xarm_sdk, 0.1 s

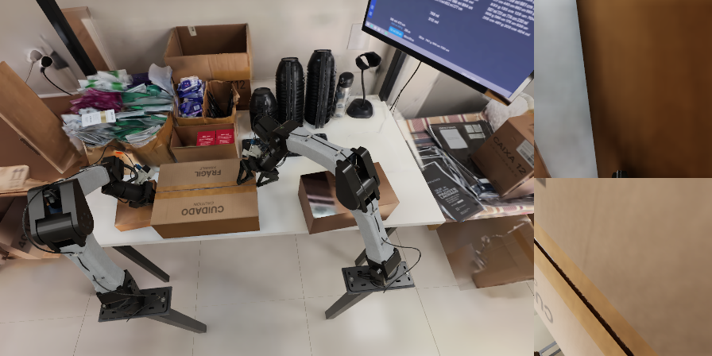R 319 -3 136, -25 64 -73, 27 -68 -69, 92. L 335 329 50, 8 -60 -79, -5 -80 60, 0. Camera -179 -32 907, 55 -3 -83, -10 -99 -3
right.set_servo_cartesian([318.9, -2.7, 135.7, -136.5, -0.2, 21.4])
right.set_gripper_position(844)
left.set_servo_cartesian([335.4, 328.8, 49.8, 142.8, -5.5, 0.5])
left.set_gripper_position(0)

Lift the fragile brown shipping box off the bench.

right.set_servo_cartesian([313.1, 12.6, 142.5, -135.2, 0.3, 21.0])
right.set_gripper_position(850)
left.set_servo_cartesian([330.5, 300.4, 58.7, 137.4, -5.3, -0.9])
